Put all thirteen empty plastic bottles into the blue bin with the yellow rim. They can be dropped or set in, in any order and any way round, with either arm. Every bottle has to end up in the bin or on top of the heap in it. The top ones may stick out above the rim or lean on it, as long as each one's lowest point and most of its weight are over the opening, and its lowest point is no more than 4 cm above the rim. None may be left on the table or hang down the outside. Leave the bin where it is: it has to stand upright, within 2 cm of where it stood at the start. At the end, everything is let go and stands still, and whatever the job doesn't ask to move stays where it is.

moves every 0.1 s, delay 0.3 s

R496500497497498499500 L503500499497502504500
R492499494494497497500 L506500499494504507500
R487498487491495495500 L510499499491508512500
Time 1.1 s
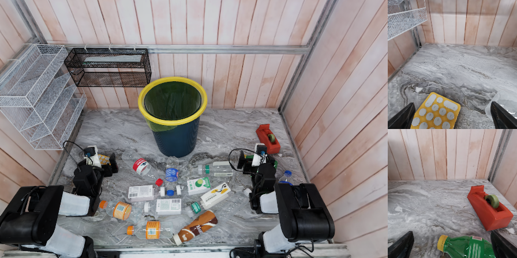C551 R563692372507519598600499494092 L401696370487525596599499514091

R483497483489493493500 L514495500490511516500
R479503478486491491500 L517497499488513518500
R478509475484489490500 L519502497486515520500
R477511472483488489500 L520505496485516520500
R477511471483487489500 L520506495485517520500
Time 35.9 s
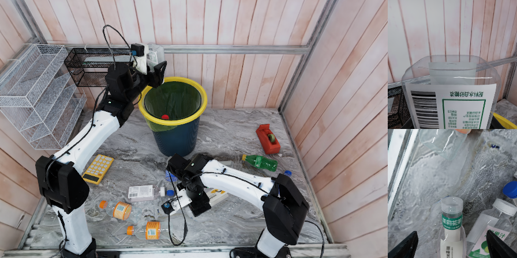C551 R497697317491599493449502586081 L467609416546489588588500453058

R479520511506503509500 L499498496505500498490
R479518511506503508500 L499498496505500498490
R483523507504503506500 L499505496504500499490
R489529503502502503500 L498509496504500499490
R497536497499502499500 L498517496503500499490
R500535496498501497500 L499521497
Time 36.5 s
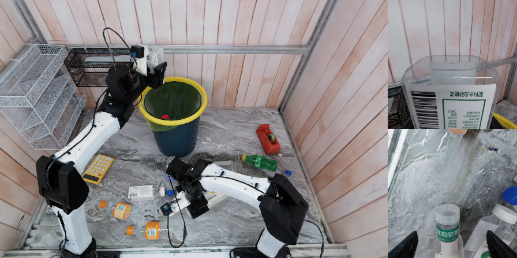C551 R494703318486599496449496586081 L467610416546487588588500453058

R499525498499501498500 L500522497
R499517499499501499500 L499520497502500499490
R498510501 L499520497501500500490
R498506501 L498520497500500500490
R498505501500501500460 L499512496500500500535
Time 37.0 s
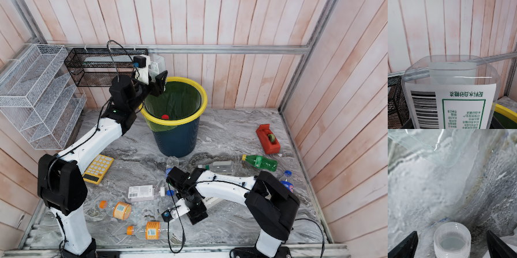C551 R495715315491599493449501586081 L467621416546489588588500453057

R499504501500501500460 L499504496501500500535
R499503501500501500460 L499497496502500500526
R499503501500502499469 L498497496
R499503501500502499472 L499499497
R499503501500501499473 L499501497
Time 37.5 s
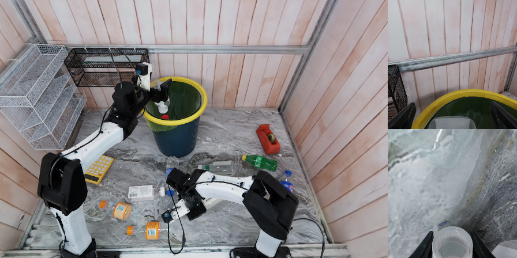C551 R495716315490599493449501586039 L467626416546490588588499453090

R499502501499501500473 L500502498
R500492501 L496502493
R500481501 L493501487
R499468504501502502490 L491497481498500501500
R497457507502503504490 L491490478496500502500
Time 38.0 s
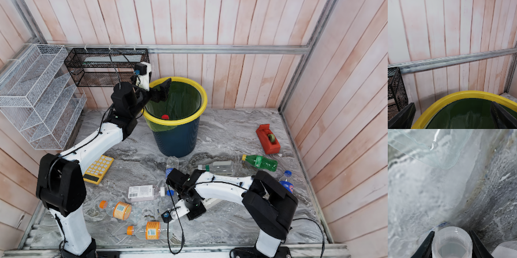C551 R495716315490599494450501587039 L466625415546489588588500453090

R498449511504507508490 L492490477493500505500
R501444514505511511490 L493498476489500508500
R503444516505514513490 L495511476486500511500
R503445516505515515490 L496520476484501513500
R501445517506516516490 L495526476484501514500
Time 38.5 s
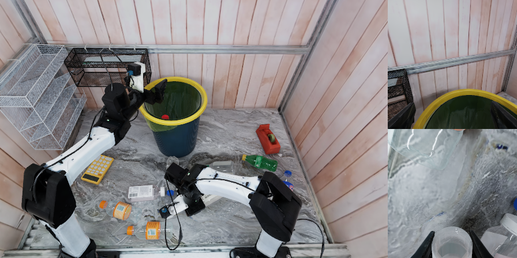C551 R494705318487599496455497589039 L463618405546490588588501453090

R500445517506516517490 L496529474483501515500
R498443519507516518490 L497530472484502515500
R497442520507516520490 L499531470484503516500
R497442520507515520490 L500533469484504516500
R497441519508515521490 L500534468484504516500
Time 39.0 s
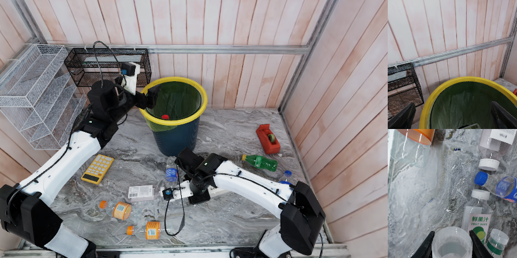C551 R496689324472596506475486596039 L459617394547506588588507453090

R497439520508514521490 L500536469484504516500
R497438520509514521490 L499536469484505516500
R496436522509514522490 L499538470484505516500
R497436521509513522490 L498538471484505516500
R497435522510513522490 L500539472485505515500
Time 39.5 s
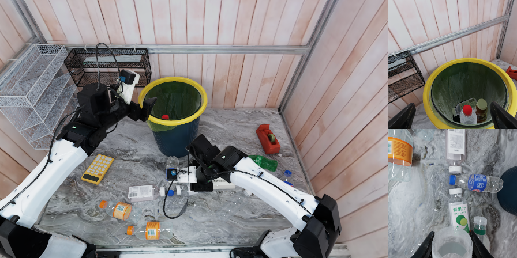C551 R496673331458589519497478598039 L457620381548523585584516448090

R497433522511512523490 L500539473486505515500
R497431522512512523490 L499540474486505515500
R498429523512512523490 L498542476486505515500
R498428523513511523490 L497542478486505515500
R499427523514510523490 L497543479486505515500
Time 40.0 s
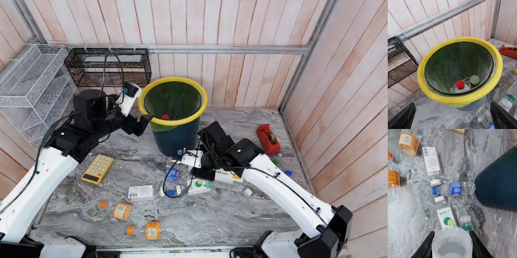C551 R497659338448579531518475595039 L455627371548539578578522441090

R500427522514510523490 L497543478487505515500
R501426521515509522490 L497543478487505515500
R502424521517508521490 L497543478487506515500
R503423522519508521490 L496541480487506515500
R503425522519508520490 L496541480487506515500
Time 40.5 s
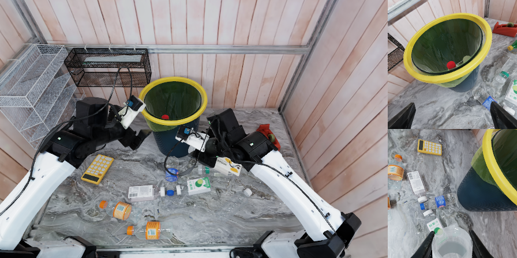C551 R497643346440567544536474589039 L454637363547553570570526434090

R504425522521507519490 L496542479487506515500
R505422523523506518490 L496542478486506515500
R506423523524506517490 L496541478486506515500
R506423524526506516490 L495541479486506515500
R507423523528505515490 L495542479486507515500
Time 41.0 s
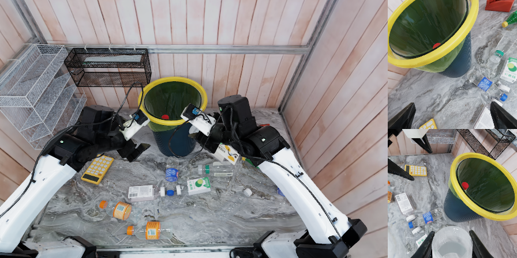C551 R498627353436551557549469582039 L453647357543566562561529426090

R509422523530505515490 L494544479486507515500
R511419523532504514490 L495544479485508515500
R509429514528503512490 L496536484487505512500
R508427513529502512490 L496536484487506512500
R509424513530501513490 L496540484486506513500
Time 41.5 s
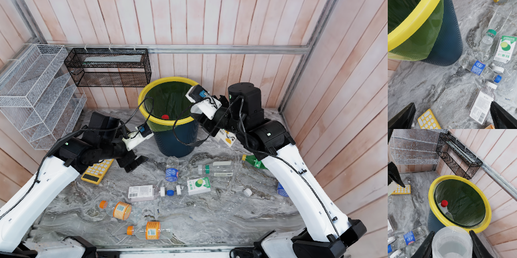C551 R500613363435532569557461572039 L452657350539576552551529419090

R509420520531500516490 L496547482484507514500
R508429513527500513490 L497540485486505512500
R506428511526498515490 L496540485485506512500
R503427512523496518490 L496541485485507513500
R503423518522494521490 L496547483483508514500
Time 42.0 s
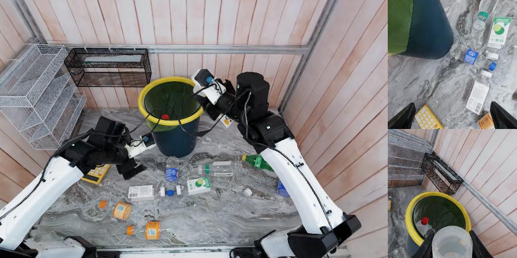C551 R501601373435513574563454563039 L451664347535583543542527414090

R498429523517492523490 L496551481482509515500
R495435523513490524490 L495550480482509515500
R493442522510490525490 L495548481482509515500
R493447521508490525490 L494548481482509515500
R493451520507492524490 L494548481482510515500
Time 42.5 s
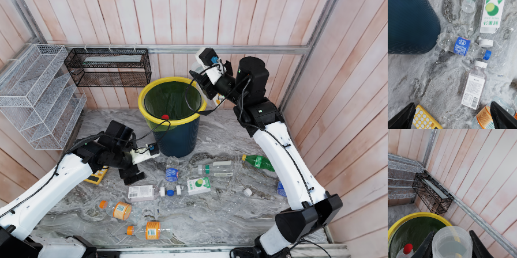C551 R498591386430496571567461564039 L451675344530590532532522408090

R494454521507493524490 L493547480482510515500
R501455508509496519490 L493537481485507513500
R503458506510498517490 L492533481486506512500
R505458504512500515490 L492531482486506511500
R506456505513502515490 L492532482485506511500
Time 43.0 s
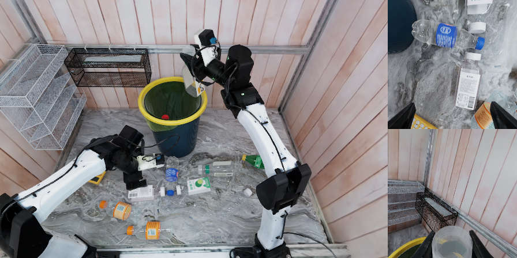C551 R491590402426484565567482572039 L452687342523595519520514403090

R507460501512502512490 L492530482486504511500
R508463500512503511490 L492527482487504510500
R509461498513504511490 L492523482487503509500
R509460498513505511490 L492523483487503509500
R510461497513505510490 L491523482487503509500
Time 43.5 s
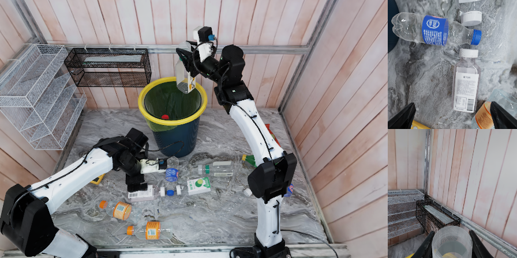C551 R488591409426479564567489574039 L452691341519597514514511402090

R511462497513505509490 L491522482488502509500
R511462496512505509490 L492521482488502509500
R510462496512505509490 L491522482488502509500
R510462495512504509490 L491522482488502509500
R510462492512504508490 L491520483488502508500
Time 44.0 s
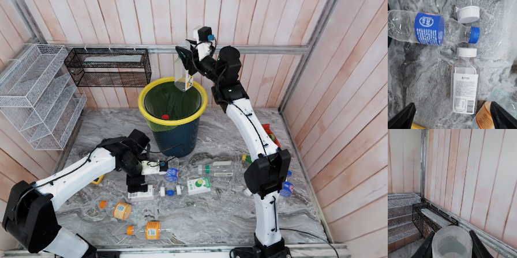C551 R488592413428475565569492572039 L452694341518598511512509401090

R510462489512503507490 L492518483489502508500
R511461487512503506490 L492517483489501508500
R511460486513503506490 L492516483489501508500
R511461486513503506490 L492516484489501508500
R511462487512503506490 L492513485490500507500
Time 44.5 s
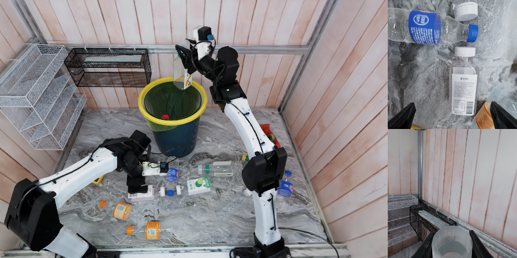C551 R488592416430474566570493571039 L452695341517598510510508401090

R510465487511503505490 L493507488494500505500
R508471489509502504490 L495502492497500502500
R506481492506502503490 L497500495
R504489494503501502490 L498500498
R503494496
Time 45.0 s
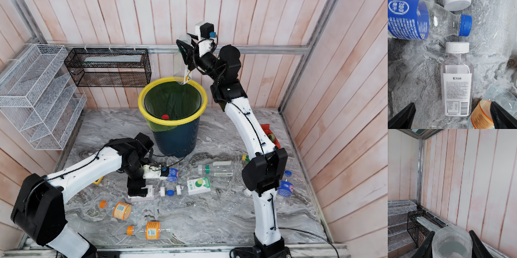C551 R489585414432465565571490569039 L450699337511599502509501400090

R502497496
R501498496
R501499497
R501499497
hold
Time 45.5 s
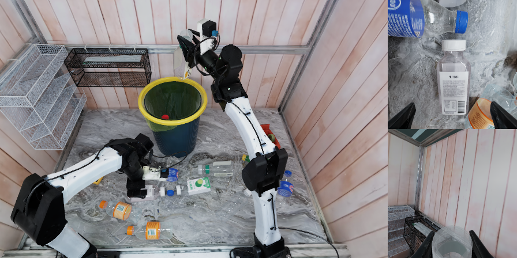C551 R490583413434462564572489568039 L450699337511599500509500400090

R499502501
R499503502
R499503502
R499503502
R499503502
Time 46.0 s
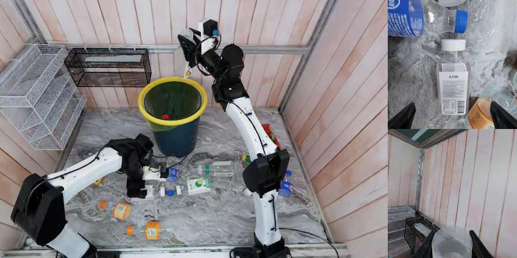C551 R491582412434462564572489568039 L450699337511599501509500400090

R499503502
R496516509494500497490 L506507505503500498500
R492529517488500495490 L510515511505499497500
R493527516489500495490 L509513511505499497500
R493531515487500495490 L510517510504499497500
R492537516485500494490 L509522507502499498500
R493532513489500495490 L508529503
R494522507495499498490 L507532500499499500500
R495530506497499499490 L507531499498500501500
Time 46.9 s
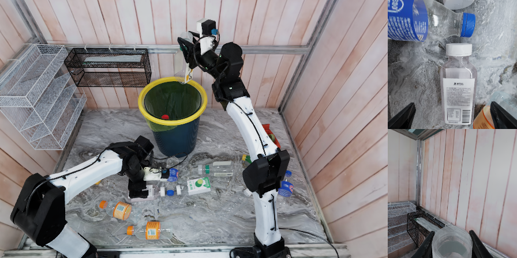C551 R490587414432472568572494569039 L451704338513599505509504401090

R495541506497499498490 L506529498497500502500
R497528501 L505521500
R499516495503499501490 L504517499
R501509491506500502490 L503515498
R501504490507499502490 L503514498498499501500
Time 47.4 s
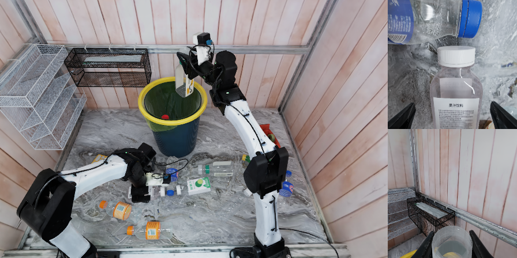C551 R488606419431485571572500570039 L451713337512599503509502400090

R500510493506499502490 L503513497497499501500
R499516494505499501490 L502512498497500502500
R499512494504499501490 L502511497497500502500
R499515495502499500490 L502510497497500501500
R499516495501499500490 L502509497
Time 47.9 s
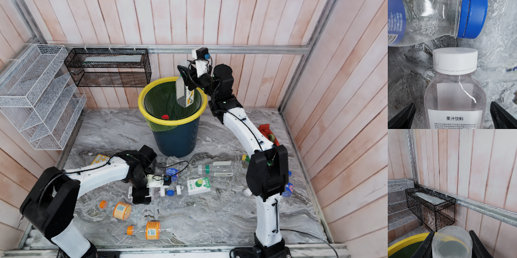C551 R488617418431486571572500570039 L451716337512599503509502400090

R499519496500499499490 L502509497
R499510496501499500540 L502509497497500501460
R499496496503499501540 L502509497497500501460
R499490496504499501540 L502507497498500501460
R499491496504499501515 L502505498499500501474
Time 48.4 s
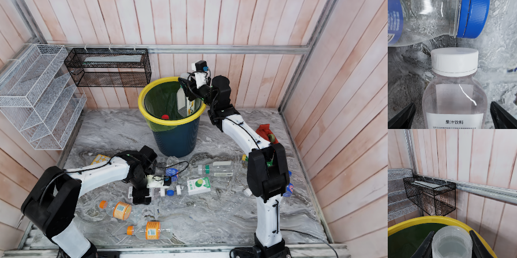C551 R488630418431492572572503569048 L451716337511599502509501400072

R499492496503499501509 L502505498499500501475
R499492496503499501500 L502505498498500501475
R499494496 L501505498498500501475
R499496496 L500505498
R499498497 L500505498
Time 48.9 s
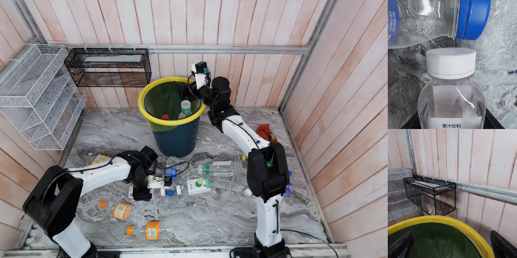C551 R488628418431490572572502570091 L452717337511599502509501400057

R504499493 L499494498
R509500489 L499484498
R513496486497501497500 L499470500501498499490
R515490485496502496500 L501456503503497498490
R517490484494503493500 L501446507507494495490
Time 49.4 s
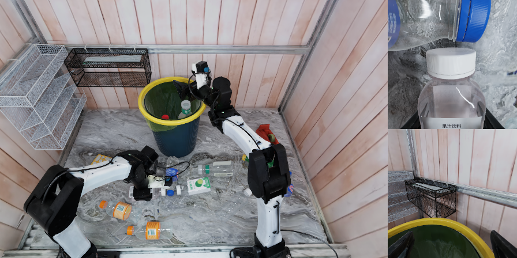C551 R489627416431489571572502570091 L452717336511599501509500400057

R520498484491504490500 L501438508510493493490
R523510485488504486500 L500437507512492492490
R525520485487505483500 L499439507512491491490
R526526485486506482500 L498441507512490491490
R527529483486506481500 L498441509513490490490
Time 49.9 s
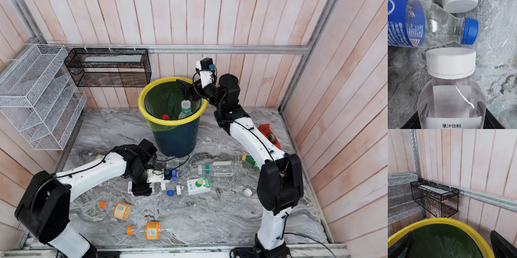C551 R494617406431493572572500569091 L453702338515599507514504401057

R528530482486505480500 L498440510515490488490
R529531481487505480500 L498439510515490488490
R529533480487504480500 L498438510516490487490
R528533479488504480500 L499437511517491486490
R527536479487503480500 L498437512517491485490
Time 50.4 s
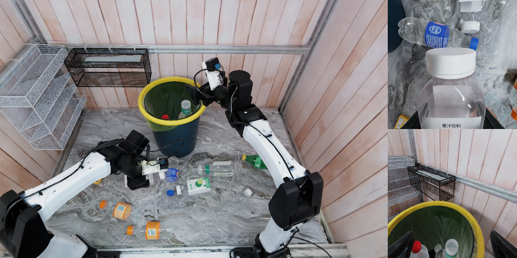C551 R503618397435512575575493566091 L454685340524595521524515404057

R527538479487503480500 L497435512518491485490
R525541480487502481500 L498433514519492484490
R524543481487501481500 L498431514519492484490
R522543482487500482500 L499431515520492483490
R520545485488499482500 L500429518520492483490
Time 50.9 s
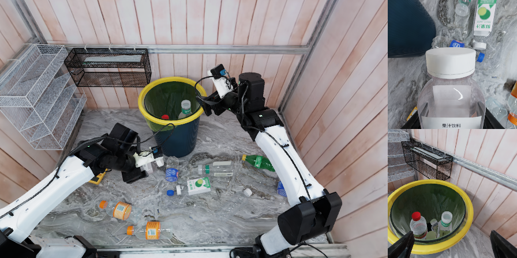C551 R512622387442530576575483564091 L455668342534587537535525410057

R519547486488499482500 L500429519520492483490
R517547487488499482500 L499427520521492483490
R516546488489498482500 L500428523521491484490
R515546488489497483500 L499428526520490485490
R515546488489496483500 L499428530521490486490
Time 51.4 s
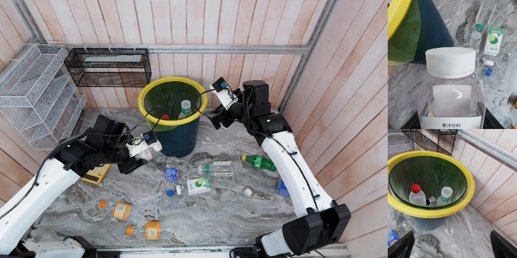C551 R518633380449547572571476566091 L456652347541575551546531417057

R515546489489496483500 L498431534521489488490
R514545489489495484500 L497436536520489489490
R514545488488495484500 L496435536521488490490
R514544487488494484500 L495432536522488489490
R514544486487494484500 L495430535523489488490
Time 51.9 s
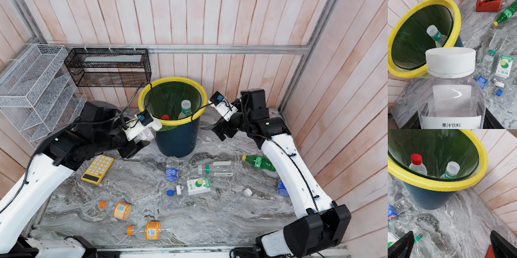C551 R522645376455561566563470571091 L459636355545562564556536425057

R514546485486493484500 L496430536522490486490
R514548485486493485500 L496431537522490484490
R514549485485493485500 L498434540519491482490
R513550485484492485500 L500437541517492480490
R512549486483491485500 L503441542515494478490
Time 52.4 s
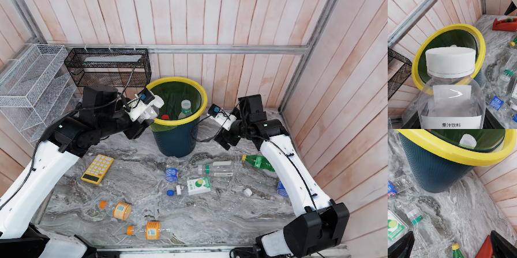C551 R525655371461572558553466578091 L461623368545549575565540435057

R512552486482491485500 L506446541512495476490
R511555486480490485500 L508450540510497475490
R511555486480490485500 L509451540510498474490
R509553487480489485500 L508454540511498474490
R508552486479488485500 L508455539512498474490
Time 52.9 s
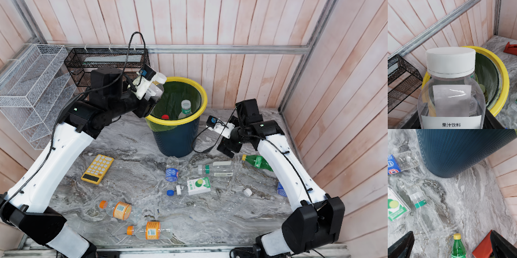C551 R527665368467582547540467585091 L466617385547539580576528442057

R507551486479487486500 L508455539514497475490
R506549487479487486500 L507454539516496476490
R505544488480487487500 L505453539520495477490
R504542488481486488500 L503452540523495478490
R503532487484489491500 L497449527522495483490
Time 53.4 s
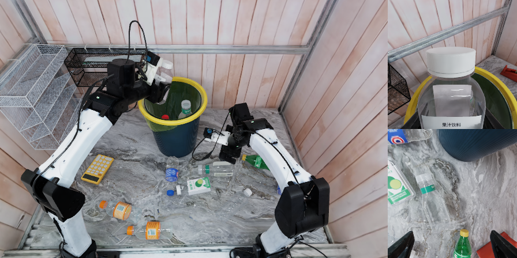C551 R529680366476592529525477594091 L473619402552529580582508444057

R504530487484490492500 L494449525523495484490
R504527487484490492500 L491448522524494486490
R503529488484490492500 L490447522525494486490
R504526486485492493500 L488451516521494489490
R504524484485494494500 L487453514519494490490
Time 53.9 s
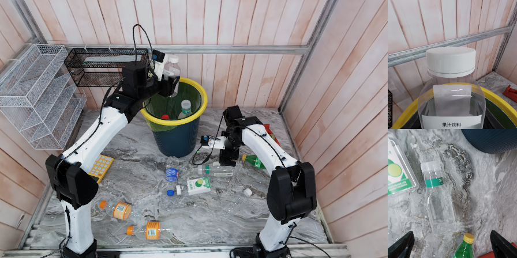C551 R529689367481597518513484598091 L479621415553514584584501446057

R504520485486495495500 L485451512518494491490
R504520486486495495500 L485447511518494491490
R504520485486495495500 L484449509516494492490
R504520485486495495500 L483451507515494493490
R504519484486495495500 L483454506514494494490
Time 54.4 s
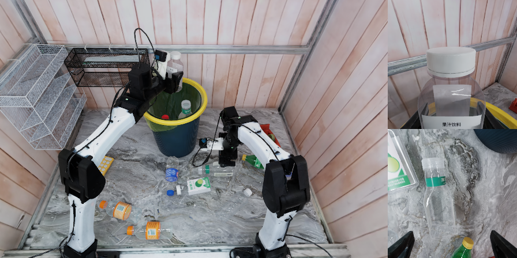C551 R529693367484598513507488599091 L482622422552505585585500448057

R504519485487495495500 L483455507514494494490
R505519484486496495500 L483457508514494494490
R505518484487496495500 L483457505513495494490
R505516484487497495500 L482457502513495494490
R505515484488497496500 L481455499513495494490
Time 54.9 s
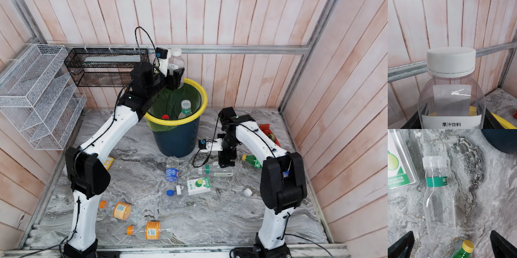C551 R529695367485598510503490599091 L483621426551502586586500449057

R505515484488498496500 L481454497513495495490
R505515484488498496500 L481454497513495495490
R505513485489498497500 L481455497513495495490
R504507487491499498500 L483457497512496495490
R503502490494499499500 L488463495510497496490
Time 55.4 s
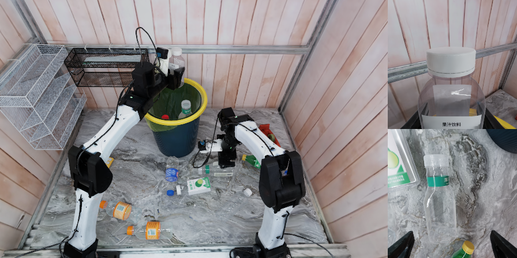C551 R529697367487599506502494600091 L482622427550501586586499450057

R502500494497500499500 L494472493507499497490
R501500496 L498482493504500499490
R500501498 L500489494
L500491494
L499491494
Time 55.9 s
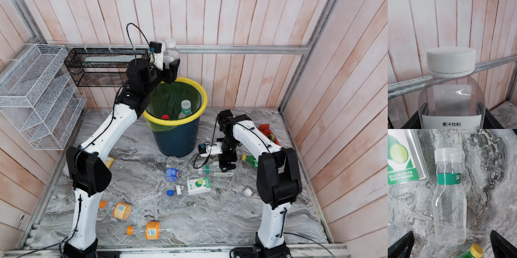C551 R530699364489599499500501600091 L478614428547491588588500453057

L499494496
L500498498
L501504501
L502508502
L502509502
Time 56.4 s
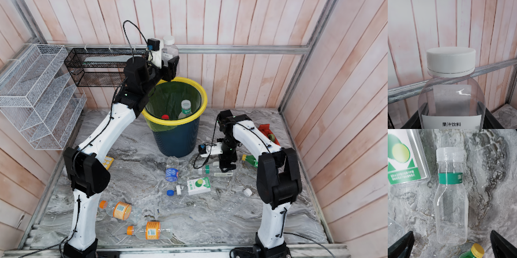C551 R530699363489599499500501600091 L477609427546488588588500453057

L501509503
L501508503
L501507502
L502506502
L501506502
